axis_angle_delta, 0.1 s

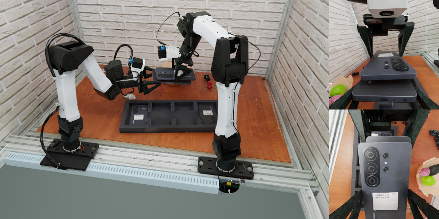R 302 -74 239, 7 38 -92, 94 28 18, 78. L 291 5 207, 25 -96 9, -94 -26 -21, 78. Camera -601 -174 701, 80 13 -59, 16 -99 0

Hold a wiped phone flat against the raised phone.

right position: 0.2 0.9 0.7; rotation: 0.94 -0.28 -0.20 3.3; gripper: 3.7
left position: 0.1 -0.1 0.2; rotation: -0.98 -0.17 0.09 0.5; gripper: 3.7
